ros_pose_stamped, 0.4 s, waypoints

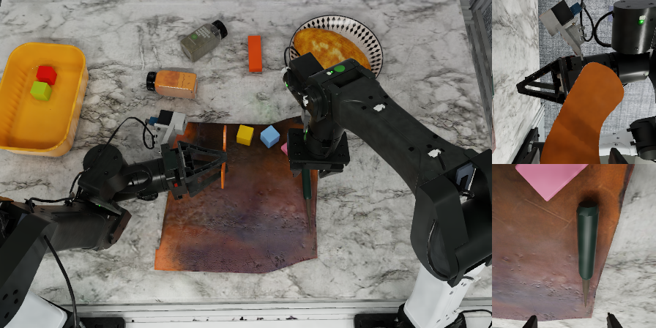R 285 -130 87, -18 7 -98, -3 -100 -7, 45. L 272 32 165, 21 -98 -1, 3 0 100, 47. Camera 4 3 863, 36 -2 -93, -1 -100 2
right_pose: {position: {x: 0.2846, y: -0.1296, z: 0.0867}, orientation: {x: -0.995, y: 0.011, z: 0.093, w: 0.036}}
right_gripper: {position: 0.0449}
left_pose: {position: {x: 0.2722, y: 0.0318, z: 0.1650}, orientation: {x: 0.704, y: 0.085, z: 0.066, w: 0.702}}
left_gripper: {position: 0.0469}

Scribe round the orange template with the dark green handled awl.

right_pose: {position: {x: 0.2669, y: -0.1387, z: 0.0812}, orientation: {x: -0.989, y: 0.004, z: 0.147, w: -0.002}}
right_gripper: {position: 0.0459}
left_pose: {position: {x: 0.2722, y: 0.0318, z: 0.1651}, orientation: {x: 0.705, y: 0.086, z: 0.065, w: 0.701}}
left_gripper: {position: 0.0034}
